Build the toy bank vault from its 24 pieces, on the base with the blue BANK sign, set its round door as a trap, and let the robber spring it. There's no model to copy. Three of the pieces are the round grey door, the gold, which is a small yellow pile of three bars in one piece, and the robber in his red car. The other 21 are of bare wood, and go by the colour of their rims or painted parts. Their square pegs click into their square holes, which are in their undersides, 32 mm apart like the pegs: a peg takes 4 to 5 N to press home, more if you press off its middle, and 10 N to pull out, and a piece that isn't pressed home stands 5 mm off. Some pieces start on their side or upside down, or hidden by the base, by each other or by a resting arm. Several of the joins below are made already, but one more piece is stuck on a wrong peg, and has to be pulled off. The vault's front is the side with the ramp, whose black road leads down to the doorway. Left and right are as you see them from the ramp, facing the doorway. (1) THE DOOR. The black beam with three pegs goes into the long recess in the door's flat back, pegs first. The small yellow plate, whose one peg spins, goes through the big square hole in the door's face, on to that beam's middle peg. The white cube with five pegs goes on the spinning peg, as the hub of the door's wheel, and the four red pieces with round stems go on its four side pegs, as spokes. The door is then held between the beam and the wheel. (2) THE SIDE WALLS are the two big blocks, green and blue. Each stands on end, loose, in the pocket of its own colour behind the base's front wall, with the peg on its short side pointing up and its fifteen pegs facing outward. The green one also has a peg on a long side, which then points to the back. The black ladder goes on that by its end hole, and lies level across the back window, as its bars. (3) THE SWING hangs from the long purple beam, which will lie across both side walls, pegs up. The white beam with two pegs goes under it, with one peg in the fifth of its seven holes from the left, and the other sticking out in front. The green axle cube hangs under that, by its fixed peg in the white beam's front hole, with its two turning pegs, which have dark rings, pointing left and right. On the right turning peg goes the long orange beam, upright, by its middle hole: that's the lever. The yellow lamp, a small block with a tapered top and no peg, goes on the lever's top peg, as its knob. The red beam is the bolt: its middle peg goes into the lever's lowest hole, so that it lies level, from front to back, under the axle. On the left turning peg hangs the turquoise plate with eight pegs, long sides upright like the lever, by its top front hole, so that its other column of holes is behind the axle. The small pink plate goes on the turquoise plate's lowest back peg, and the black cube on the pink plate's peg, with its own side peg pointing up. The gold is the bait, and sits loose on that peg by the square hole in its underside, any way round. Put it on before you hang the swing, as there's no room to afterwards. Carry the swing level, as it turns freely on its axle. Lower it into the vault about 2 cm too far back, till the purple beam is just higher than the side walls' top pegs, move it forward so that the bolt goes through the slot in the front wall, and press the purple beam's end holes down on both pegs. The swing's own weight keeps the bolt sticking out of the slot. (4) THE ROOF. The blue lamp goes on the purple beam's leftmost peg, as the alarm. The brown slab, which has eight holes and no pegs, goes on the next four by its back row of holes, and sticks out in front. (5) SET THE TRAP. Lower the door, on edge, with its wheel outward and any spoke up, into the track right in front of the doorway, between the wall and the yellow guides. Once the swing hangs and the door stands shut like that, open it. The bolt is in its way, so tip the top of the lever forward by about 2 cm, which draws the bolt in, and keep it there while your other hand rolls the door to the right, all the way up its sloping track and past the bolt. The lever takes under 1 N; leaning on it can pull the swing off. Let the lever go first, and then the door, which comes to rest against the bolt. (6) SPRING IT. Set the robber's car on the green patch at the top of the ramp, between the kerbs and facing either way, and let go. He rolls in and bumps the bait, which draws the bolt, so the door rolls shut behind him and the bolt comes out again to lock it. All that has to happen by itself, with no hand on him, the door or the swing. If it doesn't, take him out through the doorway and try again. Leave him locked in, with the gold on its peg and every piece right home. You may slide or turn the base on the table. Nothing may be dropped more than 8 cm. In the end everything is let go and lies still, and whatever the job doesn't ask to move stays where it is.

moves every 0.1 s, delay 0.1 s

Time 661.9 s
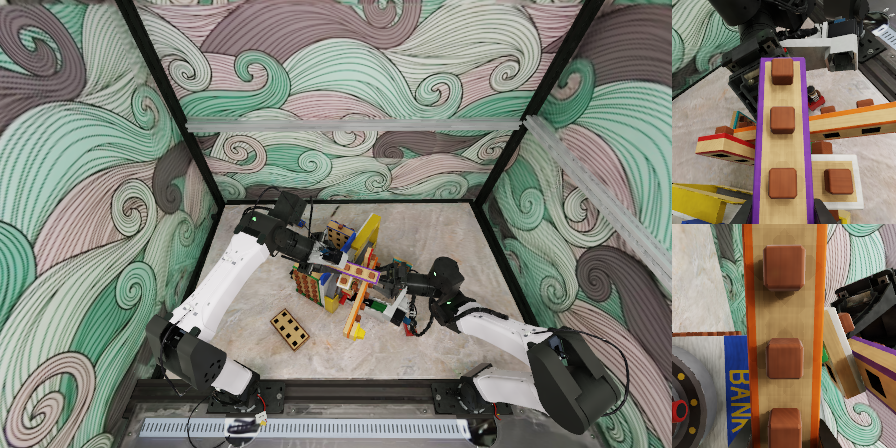C550 R519659336401499514501400502031 L504648337580560493465536413031

L486512502500496508490
L486512502500496508490
L486512502500496508490
L487511502500496508490
L487511502499496508490
L487511502499496508490
L487511502500496507490
L487511502500496507490
L487511502500496507490
L487511502500496507490
L487510502500497507490
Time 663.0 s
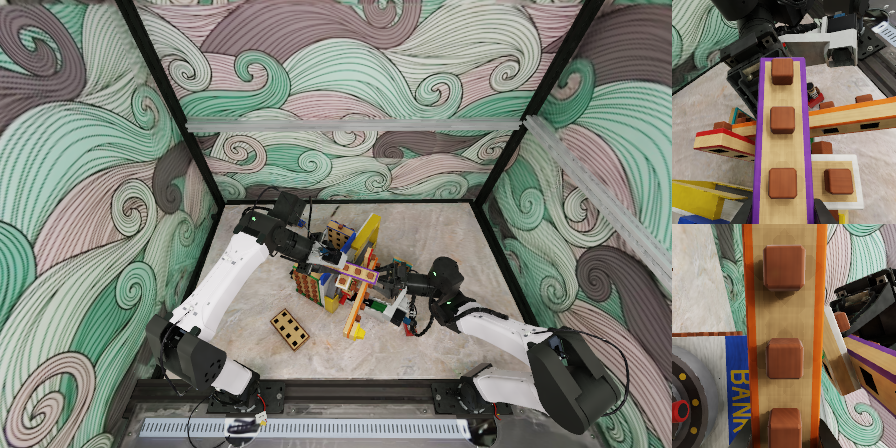C550 R519659336401499514501400503031 L503648337579561493465535413031

L488508502500497507490
L489507501500497506490
L490506501500497506490
L491506501500498505490
L491505501500498505490
